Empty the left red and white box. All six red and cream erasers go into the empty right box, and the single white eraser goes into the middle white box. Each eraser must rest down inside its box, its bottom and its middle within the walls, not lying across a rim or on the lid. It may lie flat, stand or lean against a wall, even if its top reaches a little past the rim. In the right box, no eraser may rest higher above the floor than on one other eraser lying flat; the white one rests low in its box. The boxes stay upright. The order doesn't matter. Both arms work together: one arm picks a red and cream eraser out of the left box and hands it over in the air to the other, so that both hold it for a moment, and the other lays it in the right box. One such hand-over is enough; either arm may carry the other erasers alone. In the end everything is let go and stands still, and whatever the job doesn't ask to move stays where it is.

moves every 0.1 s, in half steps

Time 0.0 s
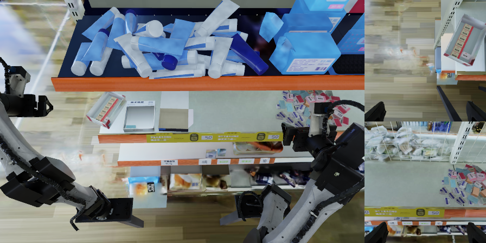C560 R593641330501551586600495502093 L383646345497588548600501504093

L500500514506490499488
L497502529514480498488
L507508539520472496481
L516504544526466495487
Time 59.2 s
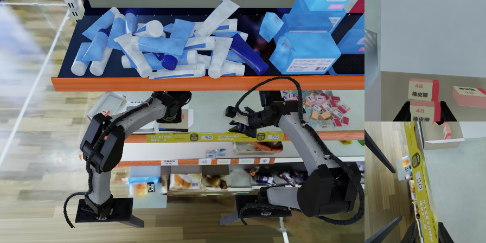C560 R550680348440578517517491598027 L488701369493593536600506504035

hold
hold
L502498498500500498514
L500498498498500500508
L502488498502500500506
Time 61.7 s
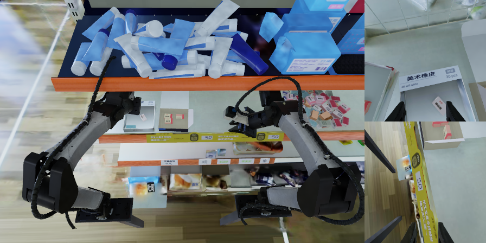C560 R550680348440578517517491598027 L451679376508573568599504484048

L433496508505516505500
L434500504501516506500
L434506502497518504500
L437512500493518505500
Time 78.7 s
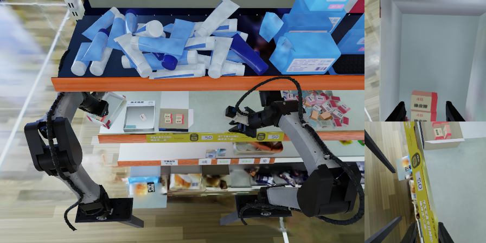C560 R550680348440578517517491598027 L414698374504596527594506468047

L499494504
L499496504
L500496504
hold
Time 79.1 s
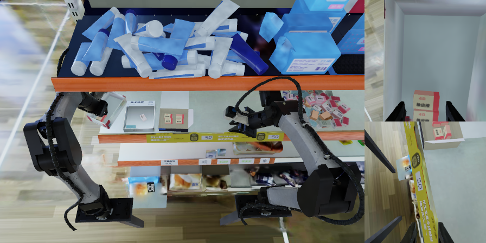C560 R550680348440578517517491598027 L413697374504596528594505467047

hold
hold
hold
hold
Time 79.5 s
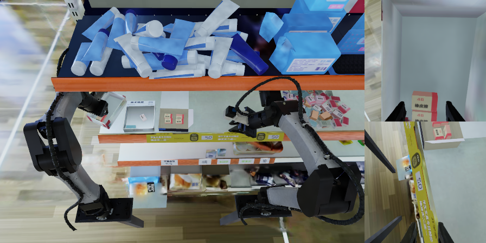C560 R550680348440578517517491598027 L414697375506596528594504466047

hold
L497508504502500502500
L495514507
L495516507504500501500
L498524500
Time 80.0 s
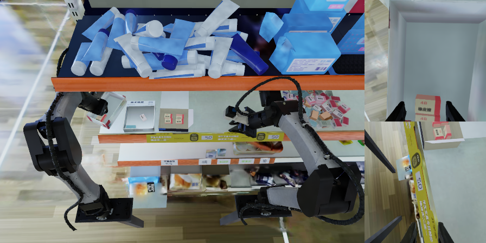C560 R550680348440578517517491598027 L413697376505595531594506467047

L499530494496502500500
L503532490494502501500
L503530488492502499500
L502530484492500499500
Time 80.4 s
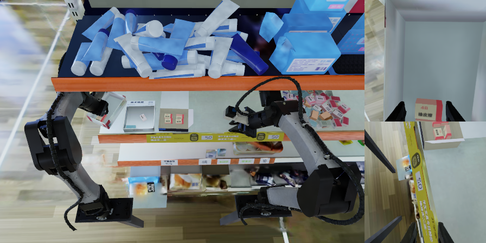C560 R550680348440578517517491598027 L413699376505595530594506466047

L502526484492500499500
L502524484492500499500
L502520486494500499500
L502520486494500499500
L502518486494500499500
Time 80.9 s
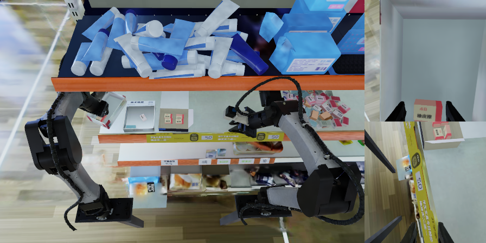C560 R550680348440578517517491598027 L413700376505595529594505466047

L502518486494500499500
L501516488
L501510492
L500506496
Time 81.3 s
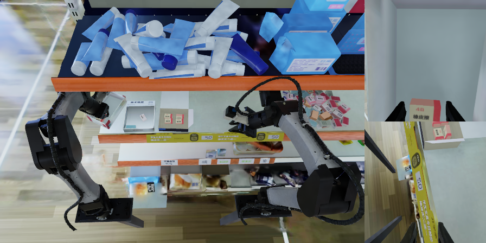C560 R550680348440578517517491598027 L414702374506596527594504466047

hold
hold
hold
L500500500500500500465
L500500500500500500465
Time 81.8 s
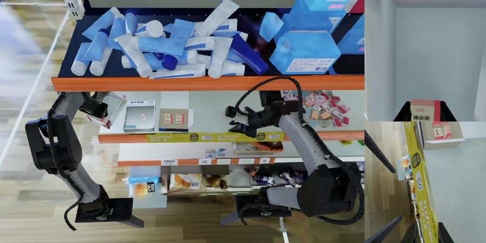C560 R550680348440578517517491598027 L414702374506596527594504466034

L500500500500500500479
L500500500500500500479
L500500500500500500479
L502490504502500500490
L505480507504498500490
L503458522516494500490
L502438536531490502490
L508416545545484503490
L510398549557480503490
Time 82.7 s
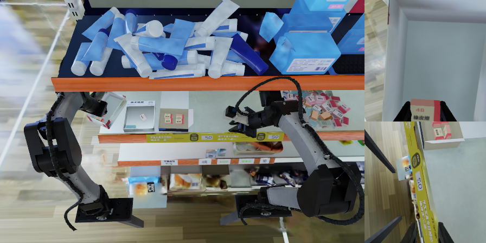C560 R550680348440578517517491598027 L413699377504593536595507470034

L523394537559478503490
L534396530559476501490
L551402522552476500490
L561406517550474498490
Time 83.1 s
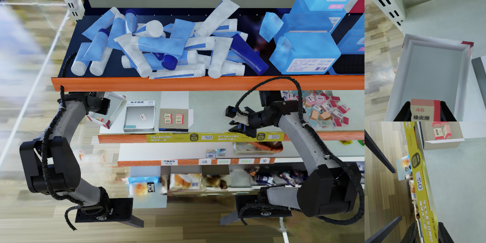C560 R550680348440578517517491598027 L420688378500583556597513480034

L570416512546476496490
L573428505539476493490
L557438505533478494490
L557446503529480492490
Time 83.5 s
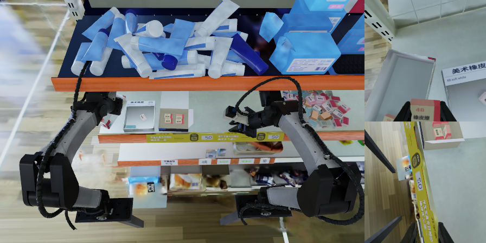C560 R550680348440578517517491598027 L433683377499575566598513487034

L562452498525482491490
L570456495523486489490
L574456493521486487490
L573458491519486488490
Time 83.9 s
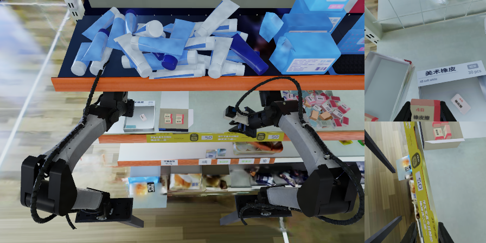C560 R550680348440578517517491598027 L446682375501572569599509489034

L573460491518486486490
L573466485513486488490
L572470481507486489490
L574476479501486490490
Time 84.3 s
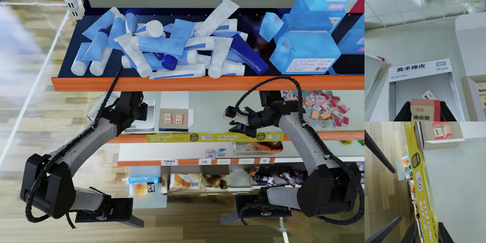C560 R550680348440578517517491598027 L460682371504572569599505489034

L547474490501486492490
L547478492499486494490
L555480487497486494490
L573480485496490497490
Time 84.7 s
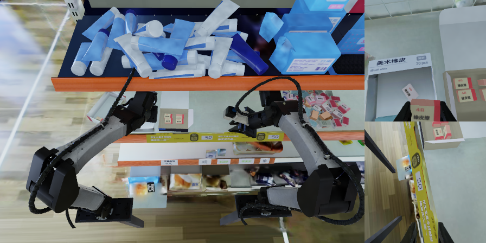C560 R550680348440578517517491598027 L470682368504576565600503490034

L580484482491490495490
L574490483490486497490
L559492487490484497490
L557506485484484500490
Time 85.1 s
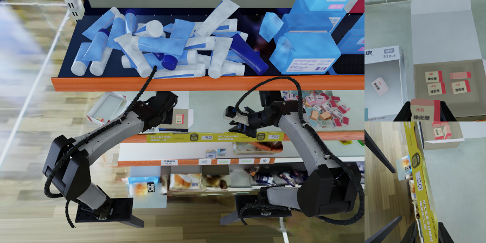C560 R550680348440578517517491598027 L484684365505581558600501491034

L556518481478484501490
L543512487484486500490
L540522481476488501490
L538524479470488502490
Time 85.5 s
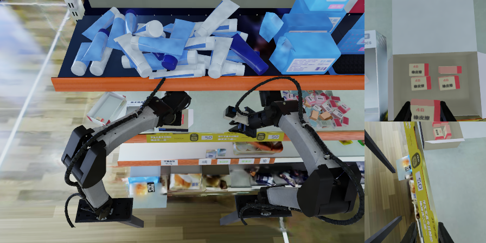C560 R550680348440578517517491598027 L491690363501588547600501496034

L535514486476490501490
L532520482474492501490
L524520481472492503490
L523514487476494503490
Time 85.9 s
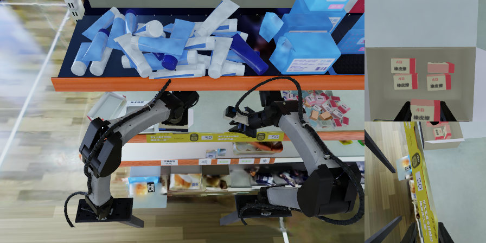C560 R550680348440578517517491598027 L496695363499594534600502499034

L521514489480494502490
L512512484482494502490
L511508489484494502490
L507504493488496501490
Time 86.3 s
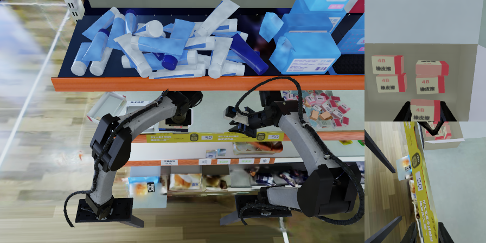C560 R550680348440578517517491598027 L499699361498597524600502500034

L505502495492496503490
L502502498494498503490
L500500500
L503498506
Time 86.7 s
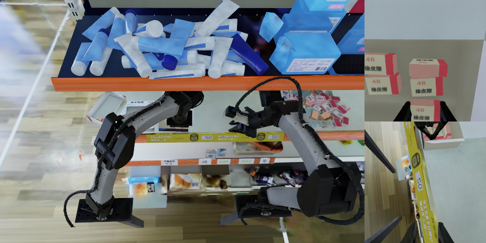C560 R550680348440578517517491598027 L500701361498598520600502499034

L501496510
L501494510
L499490508
L499486508
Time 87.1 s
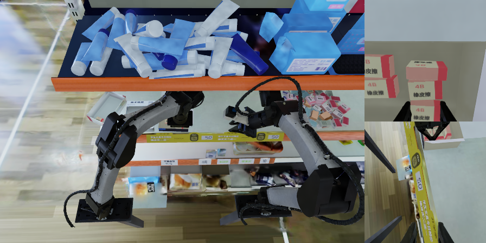C560 R550680348440578517517491598027 L500702361498598520600503499034

L499486508
L497490506
L494496503
L494498503
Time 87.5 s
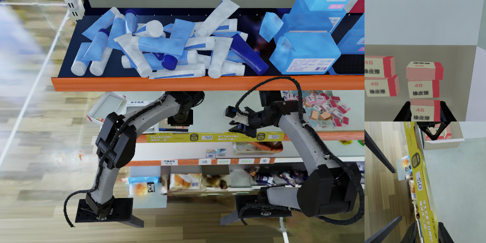C560 R550680348440578517517491598027 L500701361498598520600502500034

L496498502
hold
hold
hold
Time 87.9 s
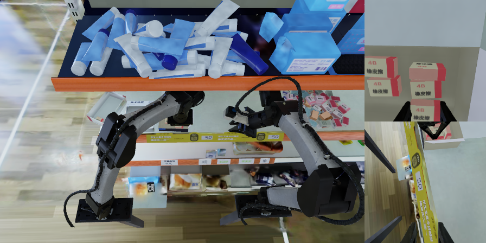C560 R550680348440578517517491598027 L500701362497598521600503500034

hold
hold
L500500500502500498514
L500498500500500498509
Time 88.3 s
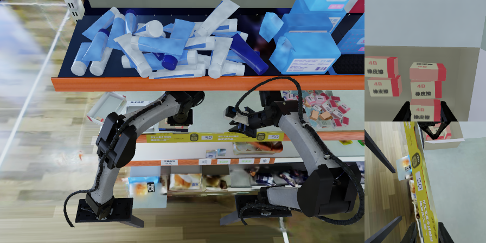C560 R550680348440578517517491598027 L500701362497598521600503500040

L503488506507500495507
L507478509515502494500
L504460516527504491500
L502440516537506487500
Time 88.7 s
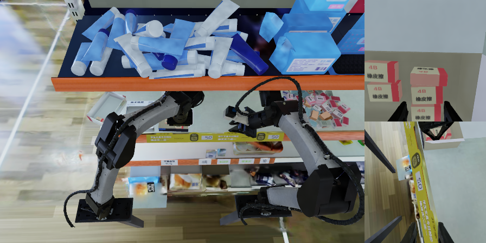C560 R550680348440578517517491598027 L499701363497597525600503501043

L496416517546510484500
L492406519552514481500
L482408514551518486500
L473416511547520488500
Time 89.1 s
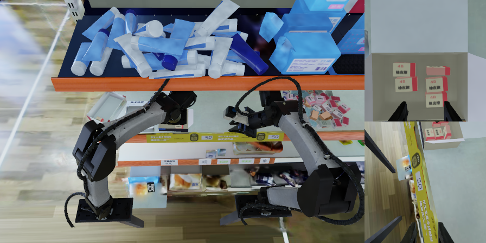C560 R550680348440578517517491598027 L495691363504590544600497497043

L458422515543520493500
L444426519542520495500
L455440524534514496500
L450450522528516499500
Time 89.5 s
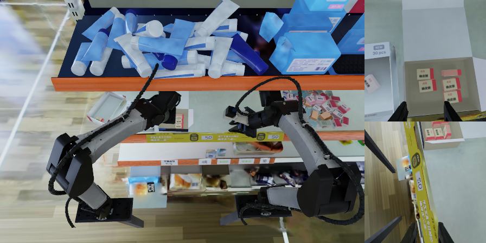C560 R550680348440578517517491598027 L485683364508582557599496490043

L446460519526518499500
L447470511520518500500
L443470509518518498507
L447470511518520498507
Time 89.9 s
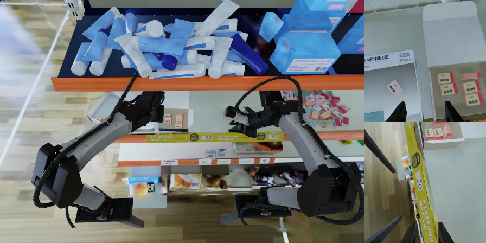C560 R550680348440578517517491598027 L474681366509578562599499487047

L444478507516520500505
L440482505514520500500
L440482507512520503500
L436484508512520503500
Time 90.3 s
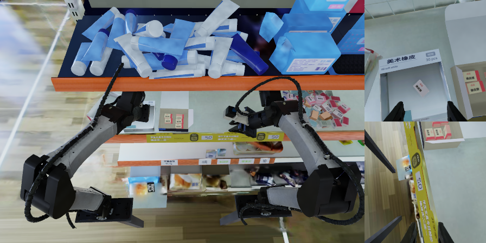C560 R550680348440578517517491598027 L460681367508577563599502485050

L434484508511518505500
L436486506511518505500
L440484507509518507500
L438490504507516507500
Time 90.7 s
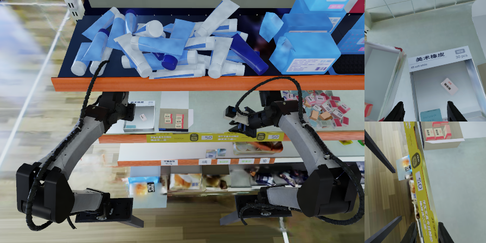C560 R550680348440578517517491598027 L445681369505577563599506484050

L436492502503516508500
L437496498501516508500
L437502494495516509500
L437504496493518509500
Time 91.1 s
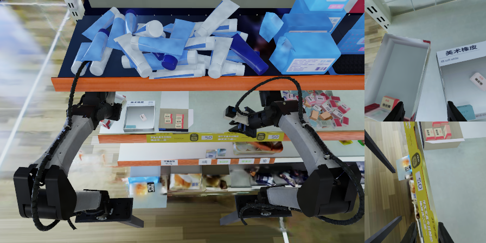C560 R550680348440578517517491598027 L431683369501580560598511484050

L447504498493516507500
L448508504489518507500
L448514506487520508500
L465510506491518505500
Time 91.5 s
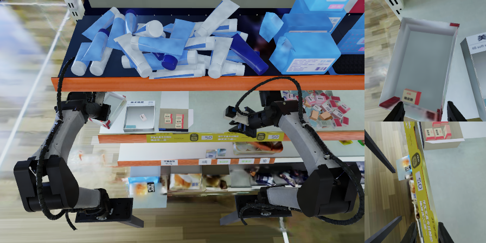C560 R550680348440578517517491598027 L419686368498585552597513482050

L474520503487518506500
L484524502482520504500
L487520506484518504500
L488522501482516502500
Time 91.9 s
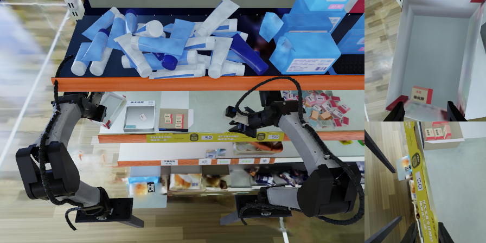C560 R550680348440578517517491598027 L414692368498591542596514476050

L496520499480516502500
L498518500480514502500
L498516498482512502500
L500508496490510501500
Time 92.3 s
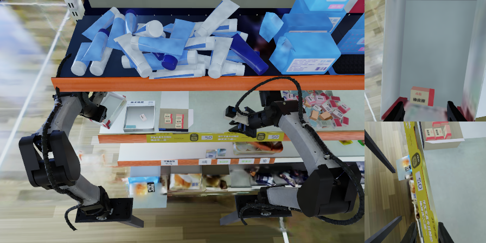C560 R550680348440578517517491598027 L413696368498595532595512470050

L500504502492508501500
L501502508492508501500
L500504516490508501500
L502508514488510499500
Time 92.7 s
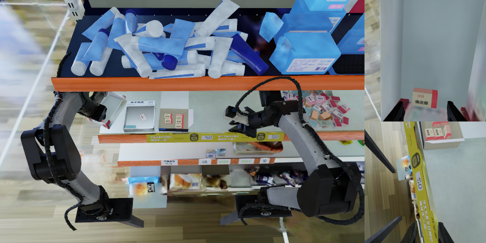C560 R550680348440578517517491598027 L412697369497597526594511468050

L503506512490510499500
L507502505494508499500
L508498501498508498500
L510496501502506498500
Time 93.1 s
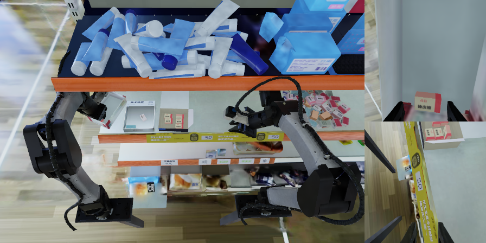C560 R550680348440578517517491598027 L411698369497598522594511466050

L511494505502506498500
L511494505504506498500
L511494505504506498500
L509494505504506498500
L507494505
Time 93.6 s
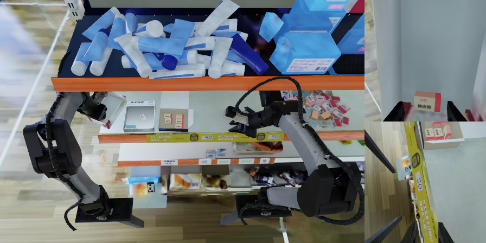C560 R550680348440578517517491598027 L411698369497598522593511465050

L504494503
L504494503
L504496503
L502496502
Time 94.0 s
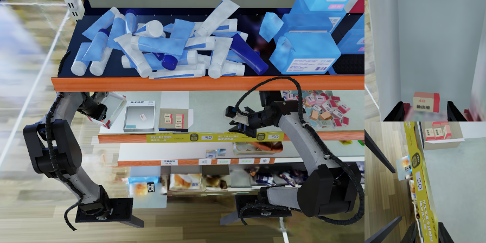C560 R550680348440578517517491598027 L412698369498598522593510464050

L502496502
L500496502
L500496502
L500496502
L500496502
L500496500
L500496502
L500496502
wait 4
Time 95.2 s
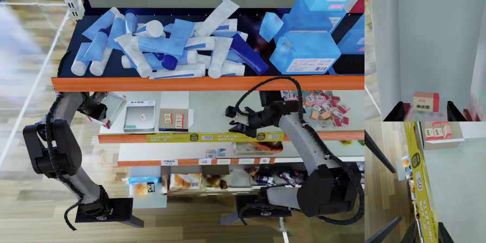C560 R550680348440578517517491598027 L412698370498597522593510464050

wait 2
L503510494492500503500
L505516489484500504500
L504522485480498504500
L500532486476498503500
L496546484474496503500
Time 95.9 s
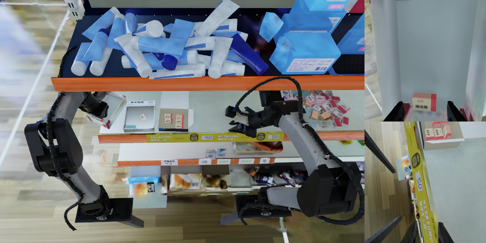C560 R550680348440578517517491598027 L413697371497598520592510462050

L496548484474498501500
L497540490480498502500
L495534495486498502500
L495528495488498501500
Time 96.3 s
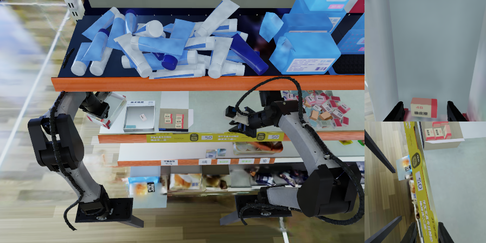C560 R550680348440578517517491598027 L413699371497599516592509462050

L495528493488498501500
L495526493488498501500
L497528488488498501500
L497528488488498501500
